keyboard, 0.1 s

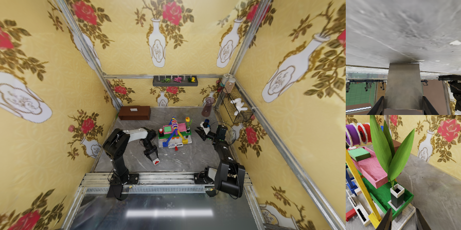R 191 698 443, -75 24 62, 63 -5 78, 30. L -148 833 263, 40 68 -62, 85 -2 53, 47. Camera 893, 0 76 65, 100 1 0

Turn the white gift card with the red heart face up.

R> x1 L> d1 x44
